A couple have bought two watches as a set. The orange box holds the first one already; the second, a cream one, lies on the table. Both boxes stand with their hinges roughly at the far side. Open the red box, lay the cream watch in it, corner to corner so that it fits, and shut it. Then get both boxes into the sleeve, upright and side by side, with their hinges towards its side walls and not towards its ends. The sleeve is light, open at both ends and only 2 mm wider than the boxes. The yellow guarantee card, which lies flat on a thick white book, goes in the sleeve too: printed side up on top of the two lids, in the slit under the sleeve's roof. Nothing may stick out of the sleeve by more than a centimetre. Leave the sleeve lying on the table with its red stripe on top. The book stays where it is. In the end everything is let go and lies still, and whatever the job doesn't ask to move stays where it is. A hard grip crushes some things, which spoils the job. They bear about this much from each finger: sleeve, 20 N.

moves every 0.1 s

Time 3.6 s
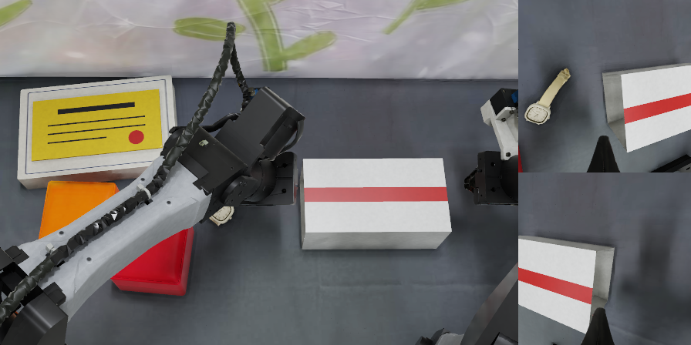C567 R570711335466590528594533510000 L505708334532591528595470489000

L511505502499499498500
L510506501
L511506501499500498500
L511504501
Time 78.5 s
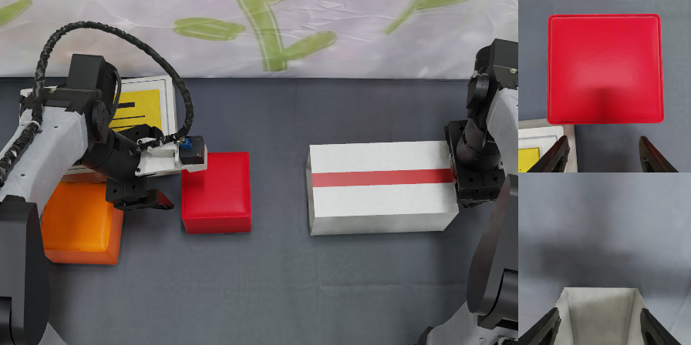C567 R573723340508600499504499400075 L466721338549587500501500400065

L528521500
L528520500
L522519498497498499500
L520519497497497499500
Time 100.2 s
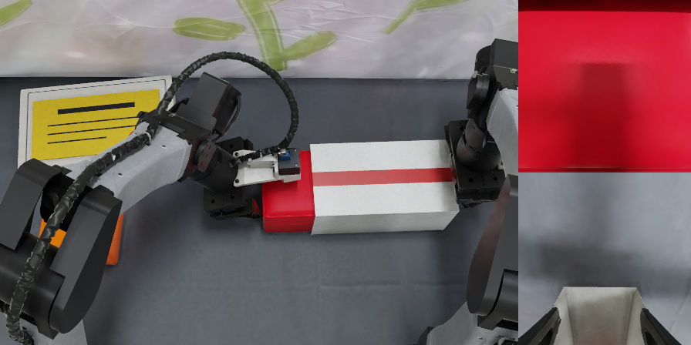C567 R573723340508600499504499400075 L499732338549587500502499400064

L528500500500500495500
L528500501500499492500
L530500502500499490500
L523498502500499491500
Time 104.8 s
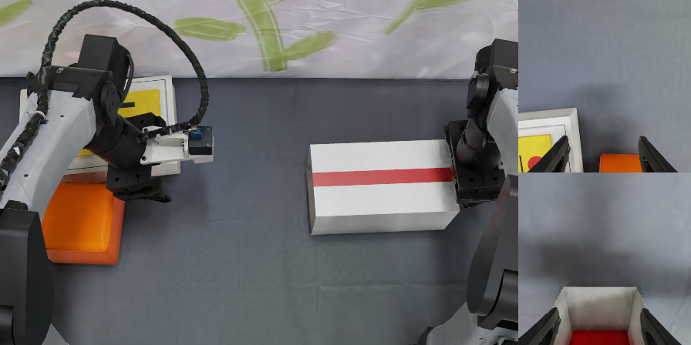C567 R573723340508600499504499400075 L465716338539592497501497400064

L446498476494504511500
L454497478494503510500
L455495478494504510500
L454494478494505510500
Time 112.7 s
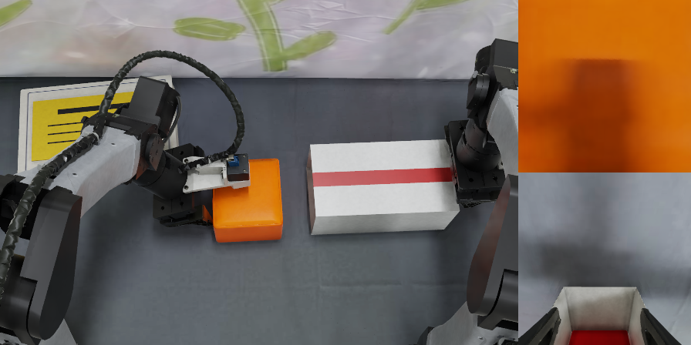C567 R573723340508600499504499400075 L480733336546589499504496400064

L509495509503501496500
L507496508503501496500
L505497506502500497500
L503498504
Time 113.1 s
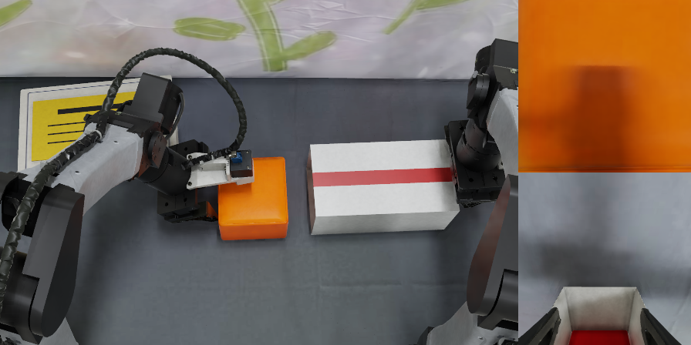C567 R573723340508600499504499400075 L482732337549587499503497400064

L501499503
L500499502
hold
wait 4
L503500498500495501500
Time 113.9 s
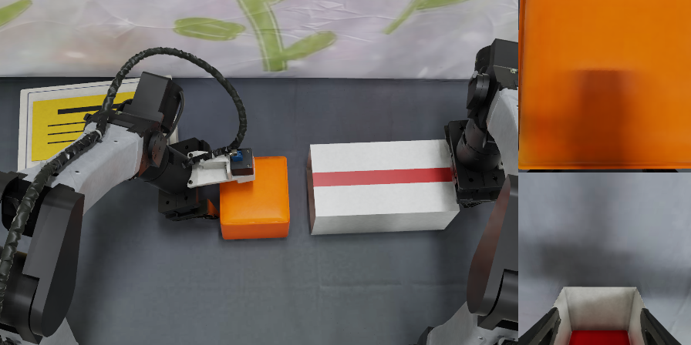C567 R573723340508600499504499400075 L482732338550587500504498400064

L507500497500491501500
L507500496500491501500
L506500496500493501500
L504499497501495501500
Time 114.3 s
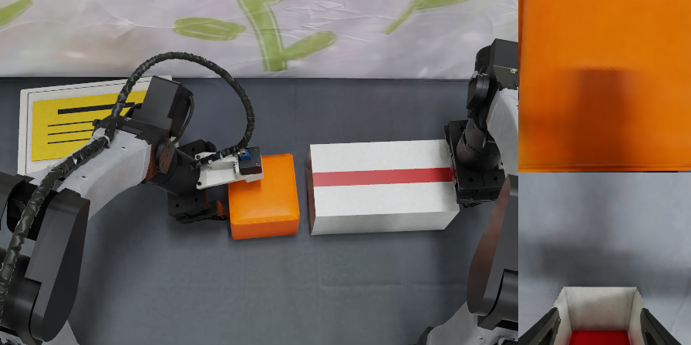C567 R573723340508600499504499400075 L485732338550586502509498400064

L505499498501496502500
L506499498501497502500
L506499498501497502500
L504498498501497502500
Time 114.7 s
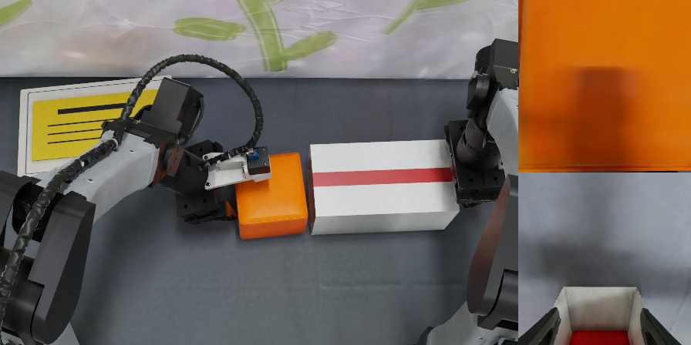C567 R573723340508600499504499400075 L488732338550586503510498401064

hold
L499499499
L497499499
L497499500
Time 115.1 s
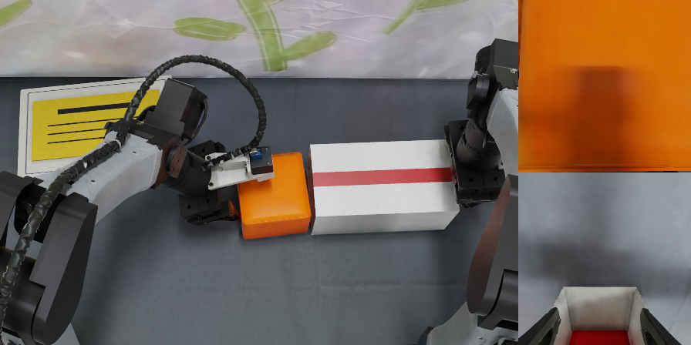C567 R573723340508600499504499400075 L489732338550587504512497401064

L497499499
L497499499
L497499499
L498500499
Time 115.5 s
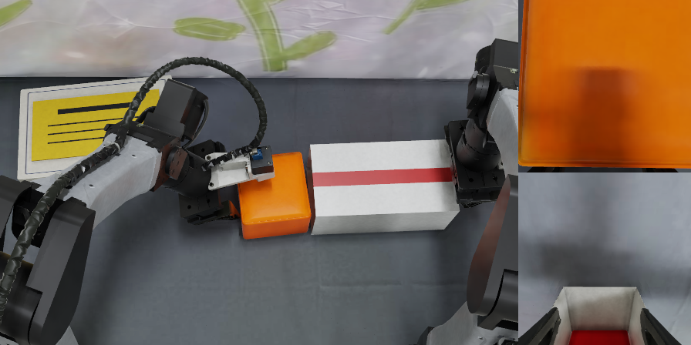C567 R573723340508600499504499400075 L489731338549587506512499401064

L498501498
L498502498
L498502498
L499501498
L499501498
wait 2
L503500499
L506500499
L509500500
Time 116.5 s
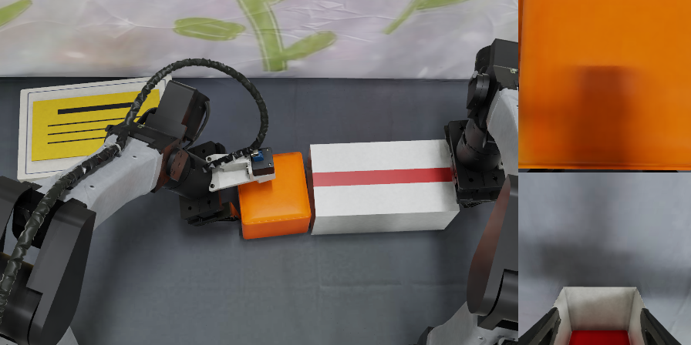C567 R573723340508600499504499400075 L489732337548587505512499401064

L511500501
L513499502
L516499504
L517498506
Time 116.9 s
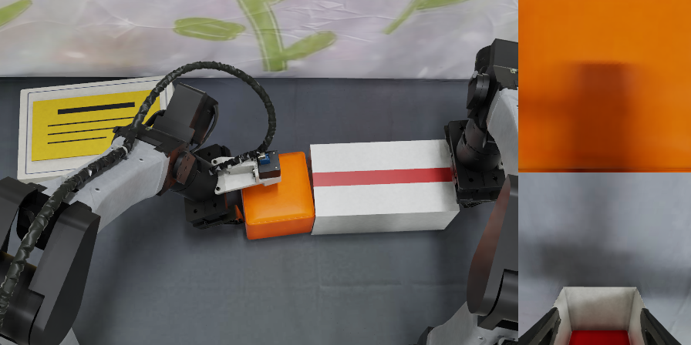C567 R573723340508600499504499400075 L491732336547588505513499401064

L518499507
L515499508500501497500
L515501508500502497500
L517501509500503497500
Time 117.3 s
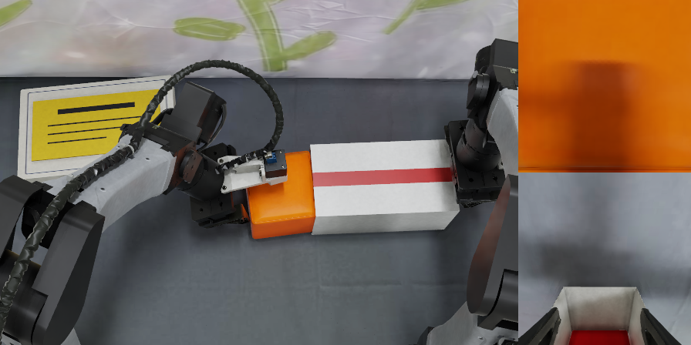C567 R573723340508600499504499400075 L492732336546589504513498401064

L517500509501503497500
L516499509502503497500
L515499508502502496500
L514499508502502496500
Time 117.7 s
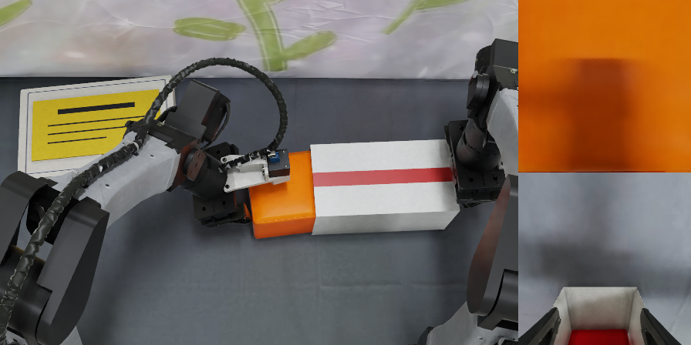C567 R573723340508600499504499400075 L493732337546589503512498401064

L514499508502502496500
L514499508502502496500
L513498508502502496500
L510497507502501496500
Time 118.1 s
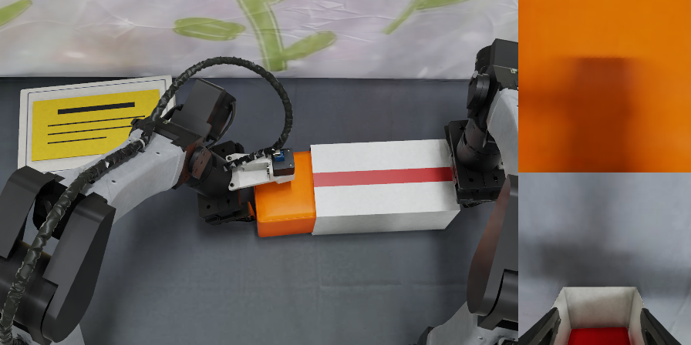C567 R574723340508600499504499400075 L495732338546589503510498401064

L507497505501500496500
L505497503501500497500
L502497502
L501498502
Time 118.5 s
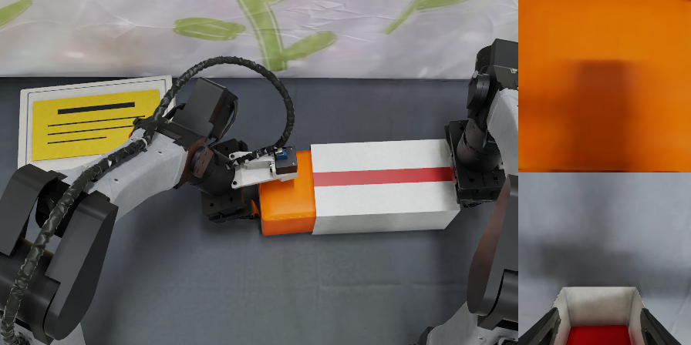C567 R574723340508600499504499400075 L496732338548587504510499400064

L500498501
L500498501
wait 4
L506499502500502500500
L513499503500505500500
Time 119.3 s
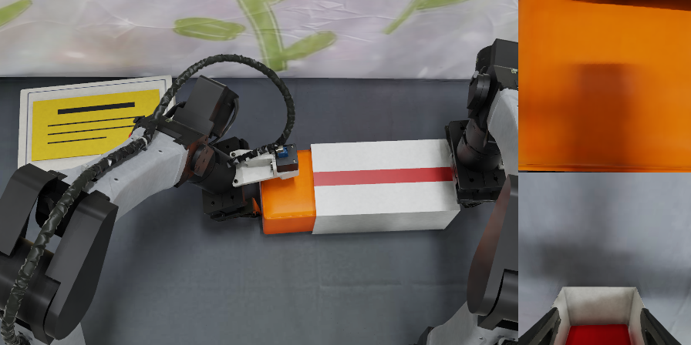C567 R574723340508600499503499400075 L497732339549587504510499401064

L520500502500505500500
L523502500500505501500
L522504496499503501500
L518506496
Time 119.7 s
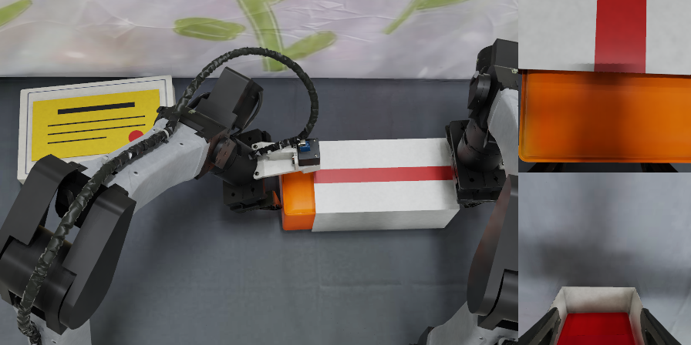C567 R574723340508600499503499400075 L505730341551586503505500400064

L513507495498501502500
L506508495498500503500
L505509494498500503500
L504509494498500504500
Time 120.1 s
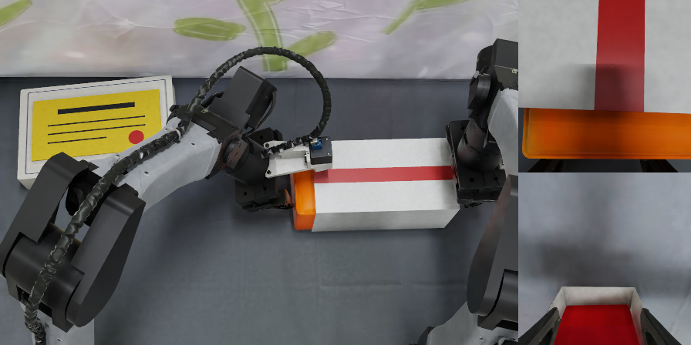C567 R574723340508600499503499400075 L509729341552586503506500400064

L505510495499501504500
L506510495499501504500
L505510494499501504500
L502510494499500504500
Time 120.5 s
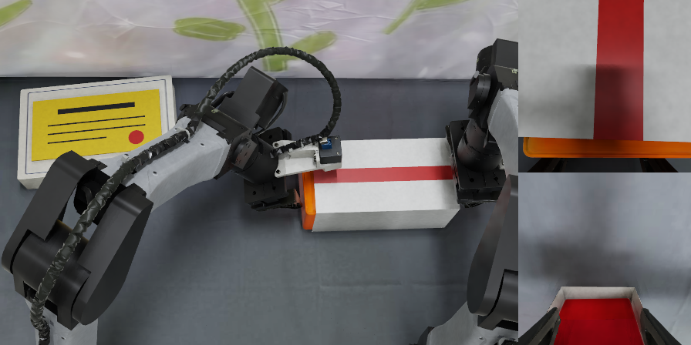C567 R574723340508600499503499400075 L512729341552585503505500400064

L499510494499500504500
L497511495499501505500
L496511495499501505500
L496511495499501505500
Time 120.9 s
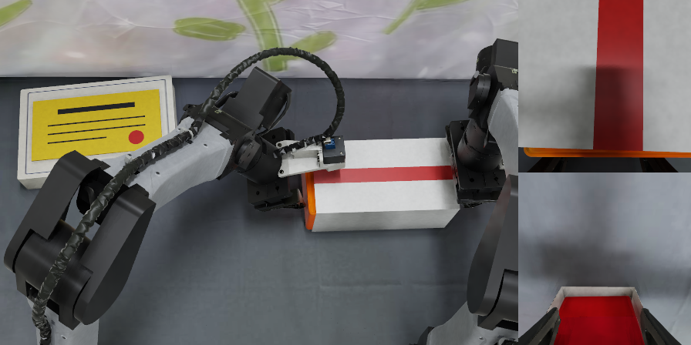C567 R574723340508600499503499400075 L513729341552585503505500400064

L495511495499501504500
L494511495499500504500
L494510495499500504500
L494508495499500504500
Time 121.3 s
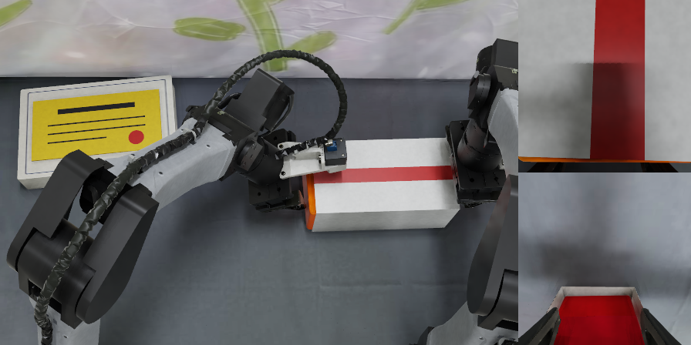C567 R574723340508600499503499400075 L514730341551586503505500400064

L494507495498500503500
L494506495498500503500
L494505496
L495502498
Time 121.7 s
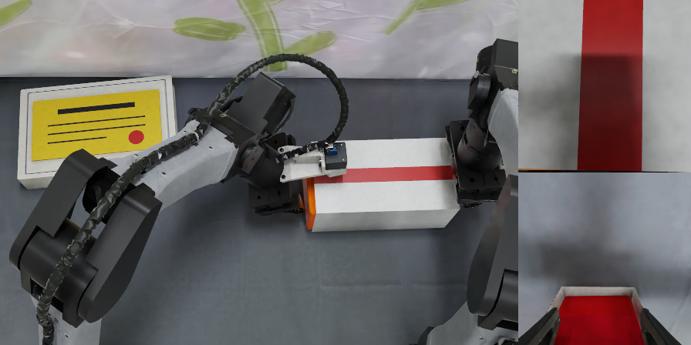C567 R574723340508600499503499400075 L513732340550587502505499400064

L496501499
L496500500
L497500500
hold
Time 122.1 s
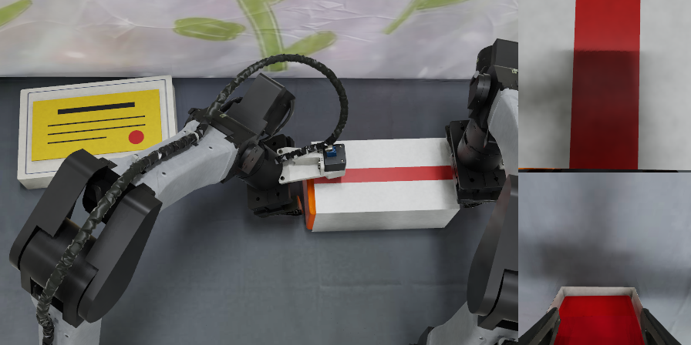C567 R574723340508600499503499400075 L513732340549587501505498400064

hold
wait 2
L490493500
L479487500
L470469502
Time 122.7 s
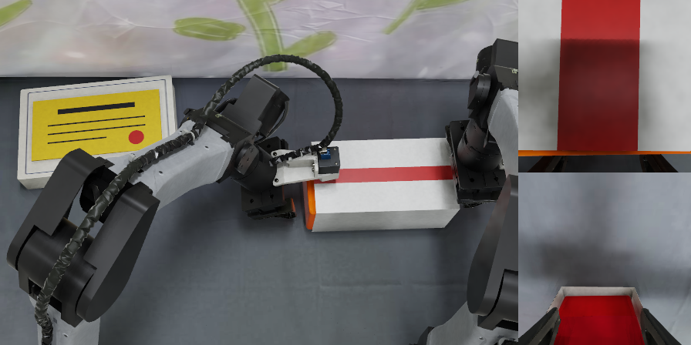C567 R574723340508600499503499400075 L509733339547588499505497400064

L468449504503501499500
L468450511507501500495
L468462517510501502495
L466478520510500505493
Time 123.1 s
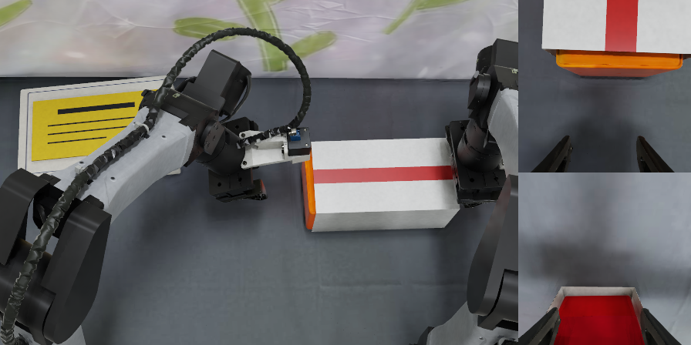C567 R574723340508600499503499400075 L498722342545589505506502400059

L462489523511498508492
L461490526513498509492
L461489528515498509492
L459489529515497509492
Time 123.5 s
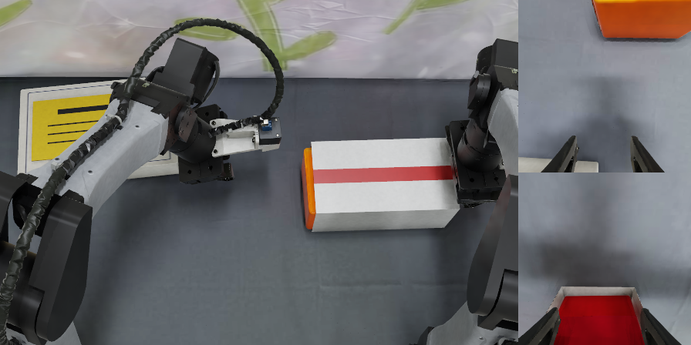C567 R574723340508600499503499400075 L487722348537592512509510401049

L459491529515497509492
L460491530516497509492
L460491531517497509492
L460489532517497509492
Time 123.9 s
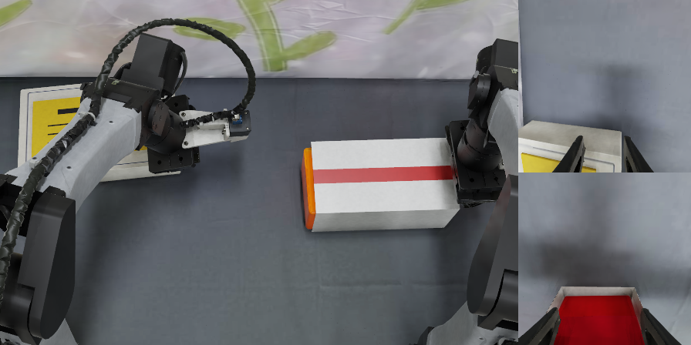C567 R574723340508600499503499400075 L474724355527594522511520403037

L460488534518497509492
L460488535518497510492
L460488535518497510492
L461487535518497510492
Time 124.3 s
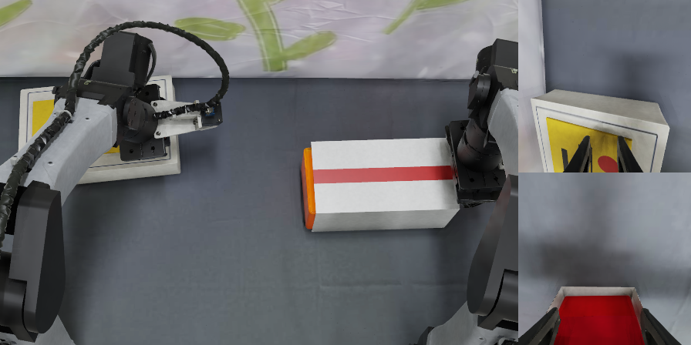C567 R574723340508600499503499400075 L461725362516593533511532406026

L460488535518497510492
L459489535518497510492
L462490533517497510492
L472491528514498507493
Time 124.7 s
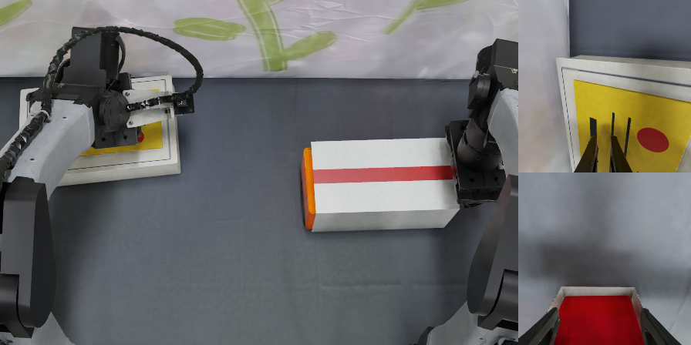C567 R574723340508600499503499400075 L447724370505588547511546412013

L477492525512498506494
L480495522510498505495
L479497520509497505495
L481498518508497505500
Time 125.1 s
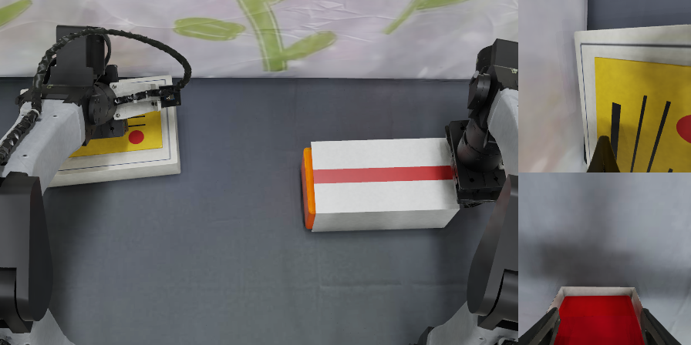C567 R574723340508600499503499400075 L441723375500585553509553415000

L484497516507498504500
L487497515507498503500
L488496514507498502500
L488497513506498502500
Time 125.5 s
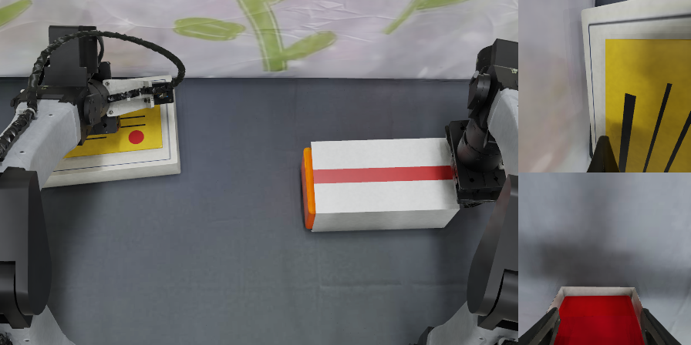C567 R574723340508600499503499400075 L438723377497583556508556417000

L488497513506498502500
L489497512506498502500
L491496511505499502500
L494496509505499501500
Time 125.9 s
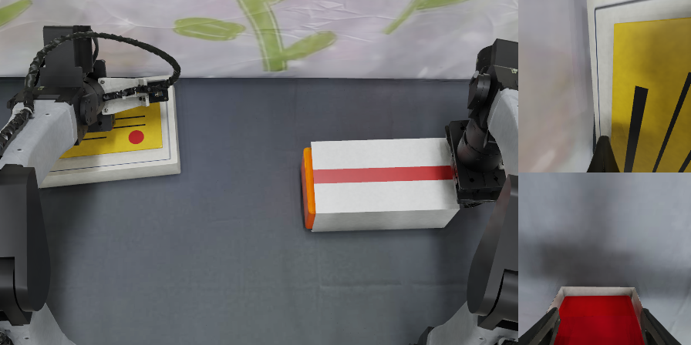C567 R574723340508600499503499400075 L436723379495582557507558419000

L495497508504499501500
L496497507504498500500
L496497507503498500500
L496497506503498500500
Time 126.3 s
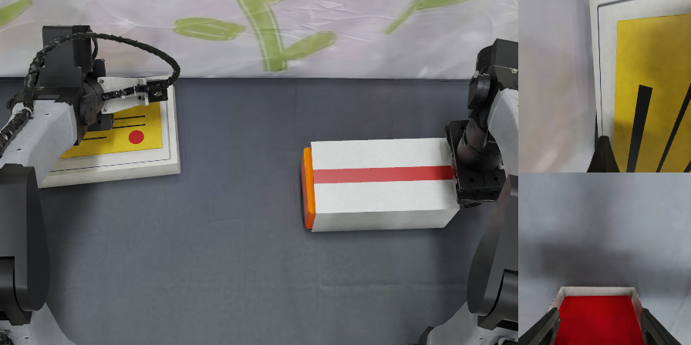C567 R574723340508600499503499400075 L436723379495581558507558419000

L497498506503498500500
L498497505
L499498503
hold
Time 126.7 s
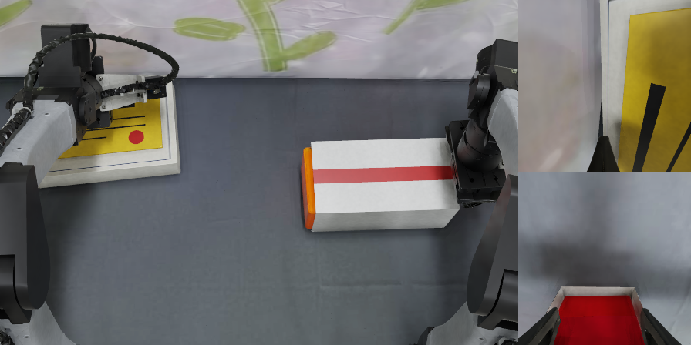C567 R574723340508600499503499400075 L435722381493580560507561421000

hold
hold
hold
L500506501494500499500
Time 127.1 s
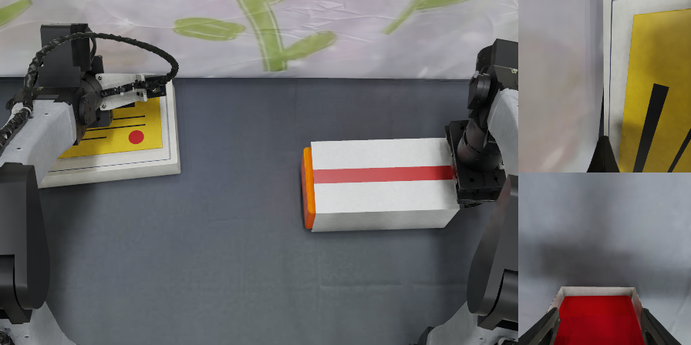C567 R574723340508600499503499400075 L435722381493580560508561421000

L500511503489500499500
L500510504489500499500
L501508502491501499500
L502506498492501499500
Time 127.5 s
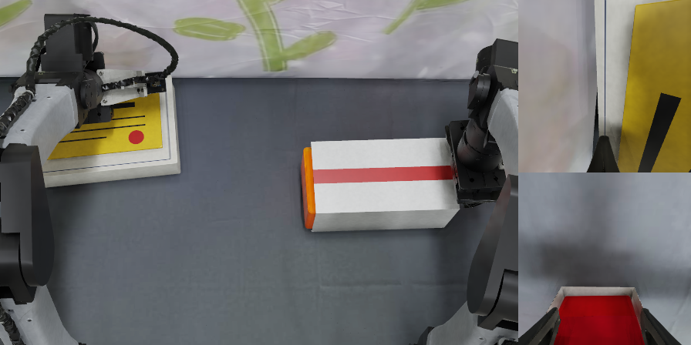C567 R574723340508600499503499400075 L434726382493584553509554416000

L502507499493501499500
L502505500494501498500
L502505500496501498500
L502507499497501499500
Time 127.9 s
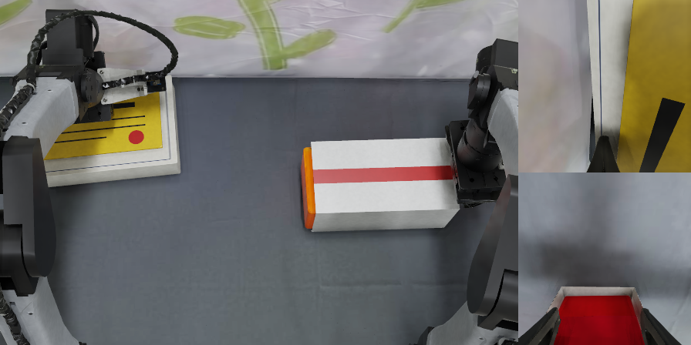C567 R574723340508600499503499400075 L434728383493586550509551414000

L503509498497501499500
L503509498497501499500
L503509498497501499500
L503508498497501499500
L502509498497501499500
L503508498497501499500
L503508498497501499500
L503508497497501499500
L503509497497501499500
L503508494495501499500
L503508491493501498500
L504508486491501498500
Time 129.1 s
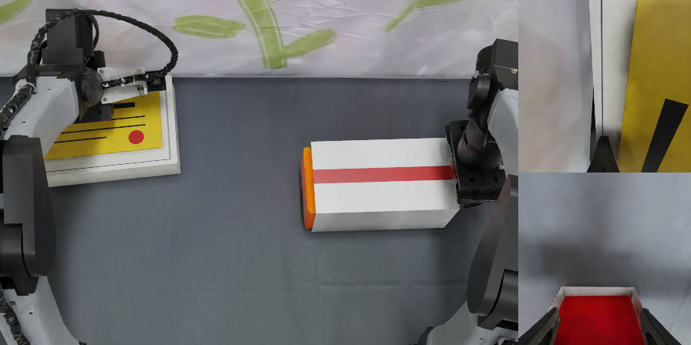C567 R574723340508600499503499400075 L434728383493586550509551414000

L504508481489501498500
L504508477488501498500
L505507474487502498500
L505507471486502498500
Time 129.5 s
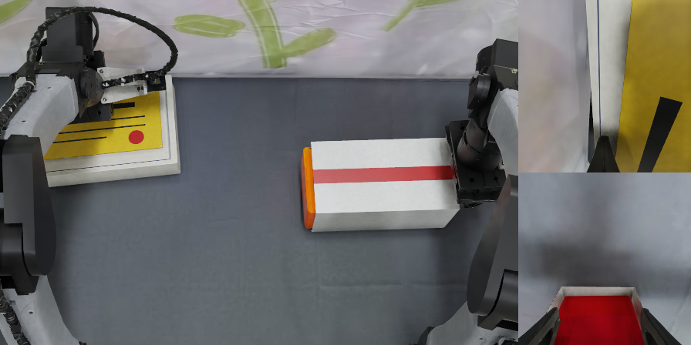C567 R574723340508600499503499400075 L434728382494587548510549413000

L505507467485502498500
L506507463485502498500
L506506460485502498500
L506506458485502498500
